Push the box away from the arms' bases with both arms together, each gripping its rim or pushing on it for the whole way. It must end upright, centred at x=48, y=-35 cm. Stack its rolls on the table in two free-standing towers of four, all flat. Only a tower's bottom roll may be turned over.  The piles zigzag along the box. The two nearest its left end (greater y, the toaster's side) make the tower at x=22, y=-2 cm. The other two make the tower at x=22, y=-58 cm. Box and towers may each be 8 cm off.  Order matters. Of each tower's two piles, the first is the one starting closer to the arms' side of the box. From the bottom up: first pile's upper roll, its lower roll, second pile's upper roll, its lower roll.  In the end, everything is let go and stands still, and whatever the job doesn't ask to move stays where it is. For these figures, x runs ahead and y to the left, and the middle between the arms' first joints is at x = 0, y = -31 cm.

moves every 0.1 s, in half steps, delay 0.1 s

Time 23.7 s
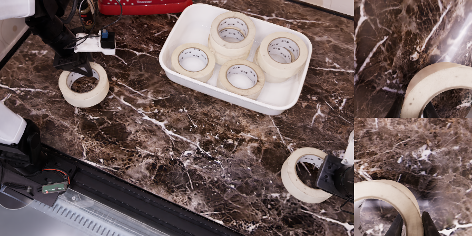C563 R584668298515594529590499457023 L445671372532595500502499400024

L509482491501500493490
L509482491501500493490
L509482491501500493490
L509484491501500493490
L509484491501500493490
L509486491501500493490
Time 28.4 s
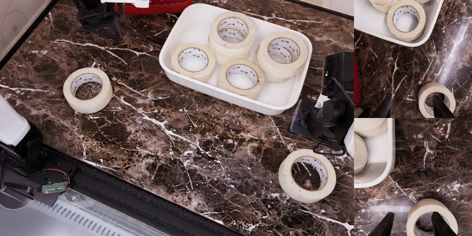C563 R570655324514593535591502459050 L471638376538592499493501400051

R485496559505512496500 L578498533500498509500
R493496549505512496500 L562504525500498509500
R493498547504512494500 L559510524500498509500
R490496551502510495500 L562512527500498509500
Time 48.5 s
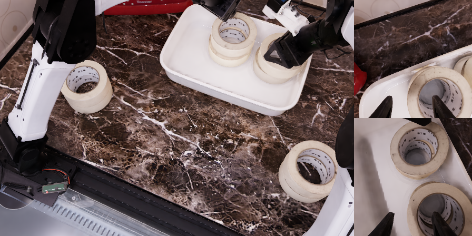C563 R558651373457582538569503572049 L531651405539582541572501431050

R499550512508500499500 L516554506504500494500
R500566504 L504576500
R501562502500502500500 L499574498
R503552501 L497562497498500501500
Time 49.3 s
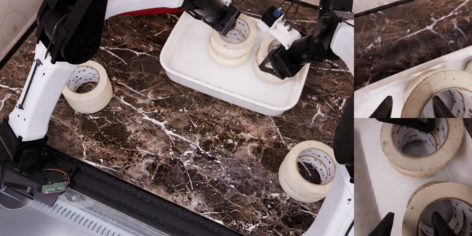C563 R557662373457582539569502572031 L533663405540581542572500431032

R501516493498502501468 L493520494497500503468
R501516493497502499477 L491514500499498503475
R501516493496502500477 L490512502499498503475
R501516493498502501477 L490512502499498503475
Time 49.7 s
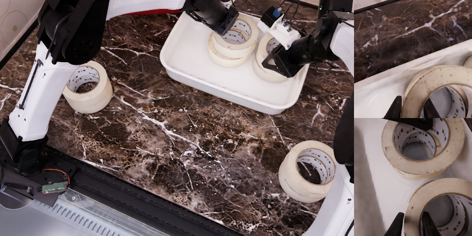C563 R557662373457581539569502573023 L533664404540582541572500430025

R501498482492502501490 L484490498
R499482474487502501490 L478468495496498506490
R500442470487502501490 L452432486497498503490
R502400475494502501490 L429394479
R506390469 L414386470503500497490
R510394458508502499490 L406384472507500490490
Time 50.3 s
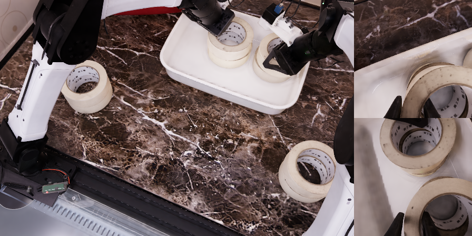C563 R557657370456583533569508572023 L528661401536585539572501431025

R511404442510502498490 L403408473507502490490
R509424452510502498490 L434440484506502493490
R512448444508502499490 L439460481504504494490
R513468435506502499490 L437468476503504492490
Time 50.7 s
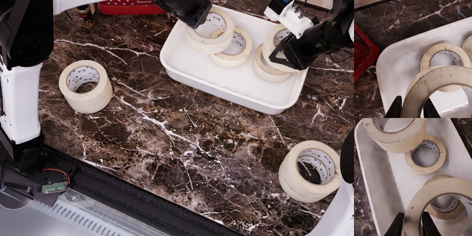C563 R557645364457583536569505573023 L513651397535584541573502432025

R513476422 L418468469503504492490
R512470438508500499490 L434456479506504489490
R511468440513500499490 L438452484510504487490
R509476437513500499490 L438458479510506487490
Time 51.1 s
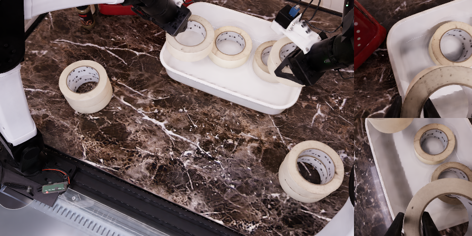C563 R558645354457584534569507572023 L501652393534586539574502432025

R508484424511500500490 L423468471506506489490
R510482443511500500490 L440468479507504490490
R509482448513500499490 L441468480507504490490
R510486443513500499490 L439472477507506490490
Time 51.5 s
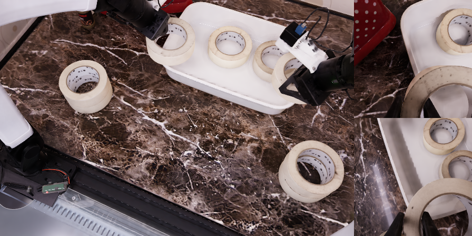C563 R559644343457583534569506572023 L489651389535585540574502433025

R509494428510500498490 L423478469505506491490
R507490442510498498490 L438476473505506491490
R507490442511498500490 L439476472507506490490
R505496437509498500490 L437484467505508491490
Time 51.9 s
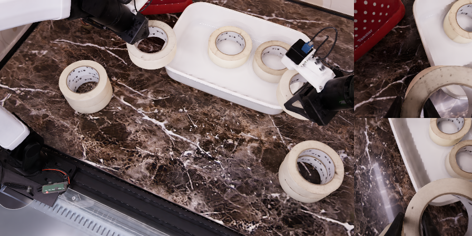C563 R560645333457583536569505572023 L478650385535584541574502433025

R505502423507500501490 L422490463503508492490
R503498437506498499490 L439488470503508492490
R503498437508498499490 L441488467502508495490
R503502433506498499490 L438494460500510496490
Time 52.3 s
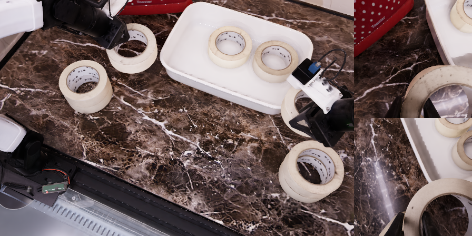C563 R562646324457583537569504572023 L467650382536583543575502434025

R503508418 L422500454500508496490
R498504433 L437500458500510496490
R497506434505496502490 L443500455500512496490
R496508436505496502490 L448502457498512495490
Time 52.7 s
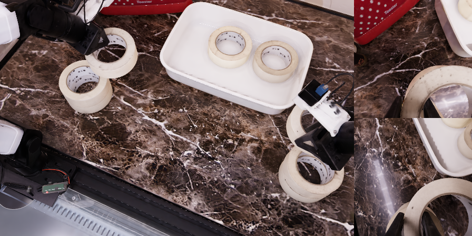C563 R563647313458583537570503572023 L455650378536582544575502434025

R497510434 L445504455498510495490
R494508442 L454504457498512495490
R491506451 L469504459498514495490
R490506458 L477504464498514495490
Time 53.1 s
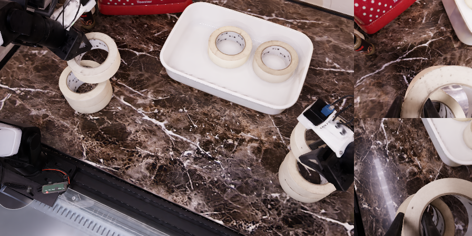C563 R564648306458582538570502571023 L446650375535582544576502435025

R490506463 L484504465498512495490
R490504467 L488502468499512494490
R490504472 L491500469499510494490
R490504472 L492500473499510494490
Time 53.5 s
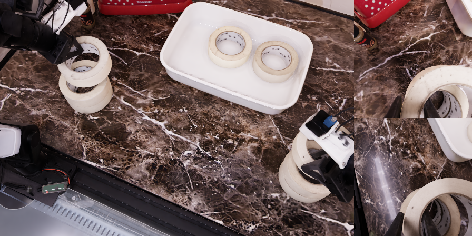C563 R565649302458582538569502572023 L441651373536583543575502434025

R490504472 L494502472499508492490
R490504472 L494502472499508492490
R488504477 L499502474499508492490
R486504482 L505500476499508492490
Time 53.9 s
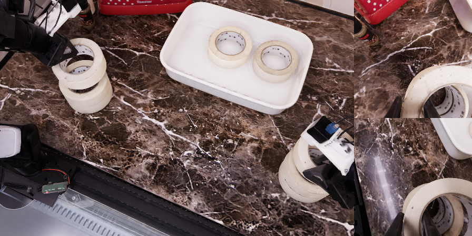C563 R565650299458582538569501572023 L438651372536583543575502434025

R487502486 L510500478499508492490
R488502488 L511500480499508492490
R489500490 L509498481499506492490
R489500490 L509498481499506492490
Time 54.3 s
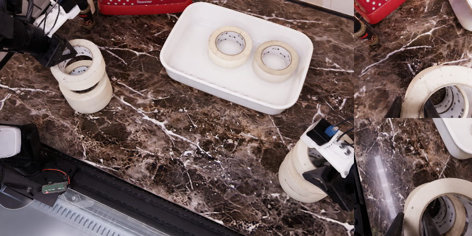C563 R565650299458582538569501573023 L438651372536583542574502433025

R489500490 L510498483499506492490
R489500490 L510498483499506492490
R489500490 L510498483501506493490
R490502491 L510498483499504492490
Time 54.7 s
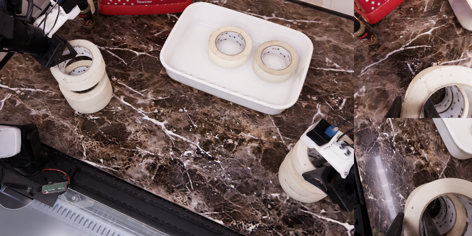C563 R565650299458582539569501573023 L438651372536583542574502432025

R493502494 L508498483499504492490
R497502497 L508498483499504492490
L508498483499504494490
L508498483499504494490
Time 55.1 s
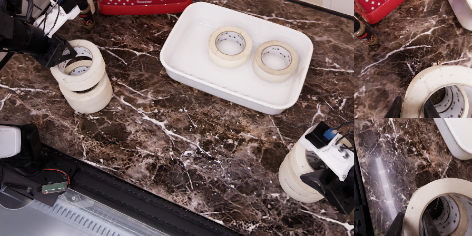C563 R563650298457581539569502572023 L438651372536583542574502432025

L508498483499504492490
L508498483501504493490
L508498483499504494490
L508498483499504494490
L509498485499506494490
L509498485499506494490
L509498485499504492490
L509498485499504492490
L509498485499504492490
L509498485499504492490
L509498485499504492490
L509498485499504492490
L509500485499504494490
L508500488500504496490
L505500491
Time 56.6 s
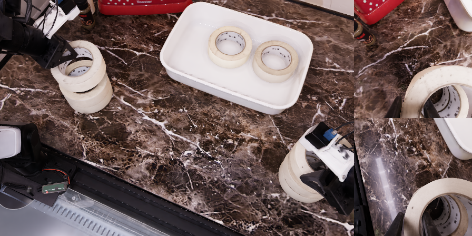C563 R563650298457581539569502572023 L439651370539582542573500432025

L502500495
L501500497
L501502497
hold
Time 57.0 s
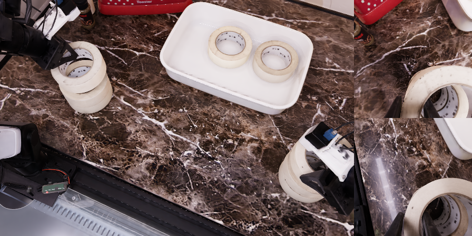C563 R563650298457581539569502572023 L439651370540582541573500431025

R499508498497500503490 L503518497
R499516498494500505490 L506534493498502501490
R499522498494500505490 L505542496
R501524502495500504490 L504536505
R502518504 L503524512507500501490
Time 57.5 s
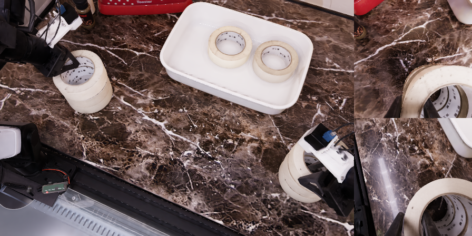C563 R563652297455581537569506572023 L439656368539584538573497431025

R505514506 L504520514507500501490
R505508506502500499528 L503520512505500502526
R505504506502500499528 L503520512503500501526
R505486506500500500524 L502492510503500503523
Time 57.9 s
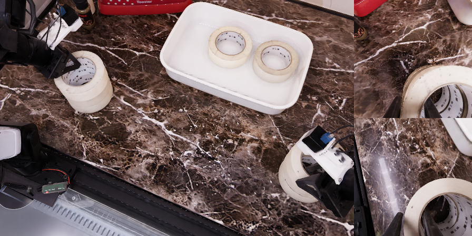C563 R563654297454581537569506572038 L439657368540582540573498431039

R503470503 L501462508
R505438511 L509414511
R504412518 L519378513
R499422533496498500500 L540400515
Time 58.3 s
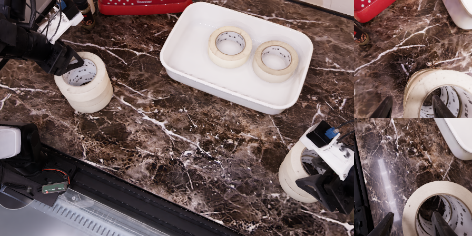C563 R564648299455581539569503572050 L441650370541581541572499430050

R491446543492496501500 L554442513494498505500
R489470549486498504500 L562486512485494507500
R495488557487500501500 L562506521486492508500
R503498565490502498500 L565508532494488507500
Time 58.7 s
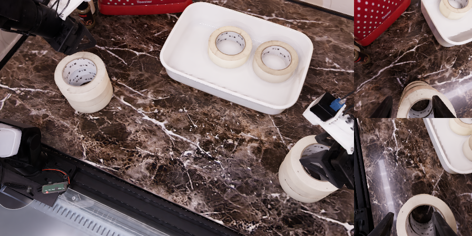C563 R562638306453580536565503576050 L452640372544582538568498426050

R505506570493500494500 L567506542501488506500
R512506556497502493500 L547500541504488505500
R515510559500502489500 L549500546508488503500
R515514563500502489500 L557502549510490502500
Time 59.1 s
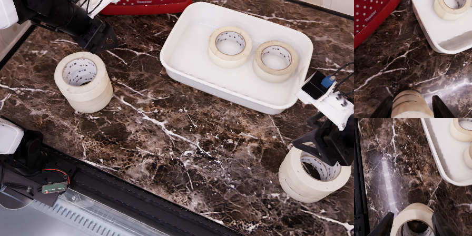C563 R560639314450580533563507578050 L463643374541585533567496426050

R512520576499500487500 L574510552508492503500
R514516561500500489500 L557506545508492503500
R515518563501500488500 L556504547510490502500
R515518568501500487500 L563502548512492501500
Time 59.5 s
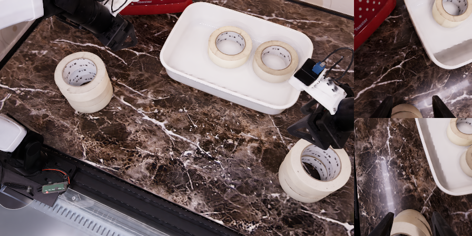C563 R560641322450581531561508579050 L472646378540586532567496426050

R513522578499498487500 L580508552510494502500
R513520562500500489500 L561506543509494500500
R514520561501500488500 L559504544509492500500
R512520565501500488500 L565502543509492500500
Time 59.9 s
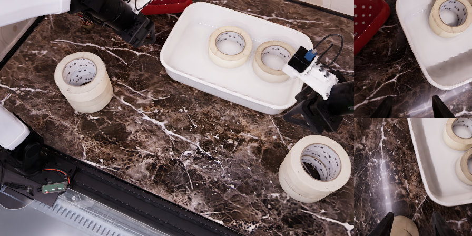C563 R559644331450582529559507581050 L483649383539586533567497426050

R508524577499498487500 L584504550508494503500
R511522563499500487500 L564506539507496501500
R511522563501500487500 L561506538508494503500
R512520565501500488500 L564506539506494504500
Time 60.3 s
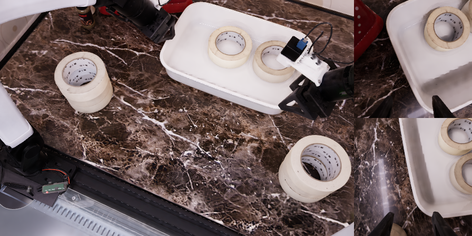C563 R559647339450582527557507582050 L494650387540586532567497426050

R509522579501498488500 L584506546506496504500
R509522564500498489500 L560510532504496505500
R508522562500498489500 L554514528502496505500
R507520565500498489500 L557514529503494507500
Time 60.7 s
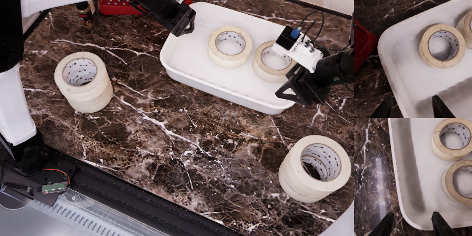C563 R559649347450583527555506584050 L505651392541585533566497425050

R506522576499498487500 L577514536503496507500
R506524557497498488500 L557516525501496508500
R506524552495498489500 L551520521500496509500
R505520550495498489500 L543520522500494509500
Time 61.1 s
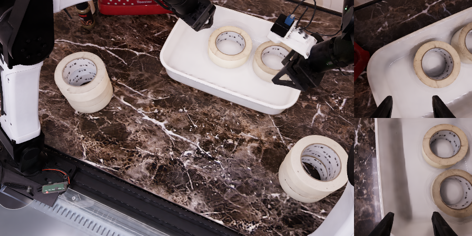C563 R559650357451583527552503585050 L517651396542585533565497424050

R506520557496498491500 L551518525501494508500
R503522547496498491500 L546522519500496511500
R502524534494500492500 L534524513500496511500
R504522529493500490500 L525522513500496511500
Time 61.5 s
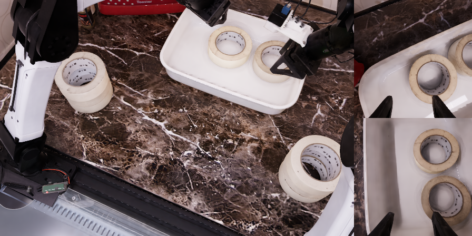C563 R559651365451583526551502586050 L527651400542585532565497424050

R503520527493498490500 L516522511500496511500
R504518524493498490500 L513522510500496511500
R504520518493498490500 L512522508500496511500
R503522516493498490500 L514524507500496511500
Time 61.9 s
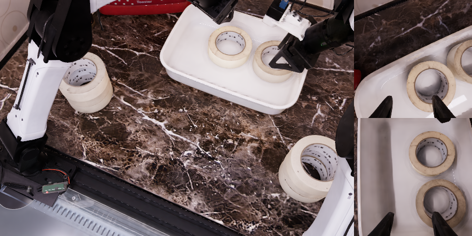C563 R558651368452584526550502587050 L529651401541585532565497424050

R503522516494498492500 L514524507500496511500
R502522519496498491500 L514524507500496511500
R505522515496498491500 L506522504502496510500
R505522511496498491500 L501522502501496508500
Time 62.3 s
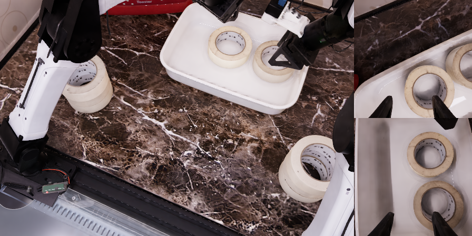C563 R558651370452584525549503587050 L532652402541586531564497424050

R504522509496498491500 L496522502501496508500
R503522507496500491500 L496522502501496508500
R503520507496500491500 L496522502501496508500
R504522509496500491500 L496522502501496508500
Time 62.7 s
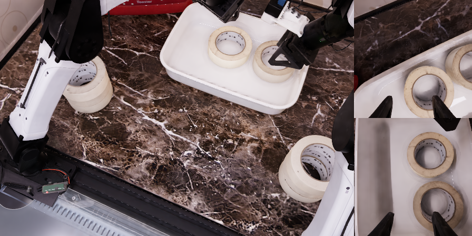C563 R558651370452584524549503587050 L533652402541586531564497424050

R504520509496500491500 L496522502501496508500
R506520508496500491500 L498522501501496508500
R506520508496500491500 L498518501501496506500
R504522509496500491500 L498508501
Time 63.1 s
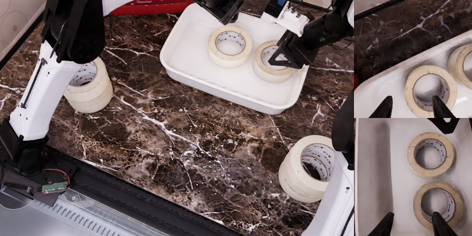C563 R558651370452584524549503587050 L532654402538587532565499424050

R504522509496500491500
R504522509496500491500 L500496504
R504522509496500491500 L502496504
R504522509496500491500 L502496504
R504522509496500491500 L502496504
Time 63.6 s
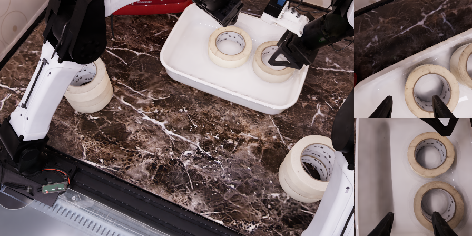C563 R558651370452584524548503587050 L532655402537587532566500425050

R505518506497500493500 L502496504
R504512505 L502496504
R505502502 L502496504
R503498503 L502496504
